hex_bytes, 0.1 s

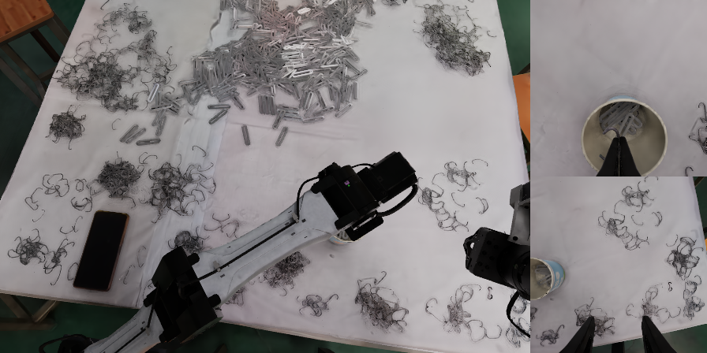R 356 541 84, 13 92 38, 94 0 -33, 45. L 185 660 176, 29 94 18, 51 0 -86, 3. Camera 761, 1 93 35, 100 -1 0

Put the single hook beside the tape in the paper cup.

800800800800800800874800806803800800800FFF
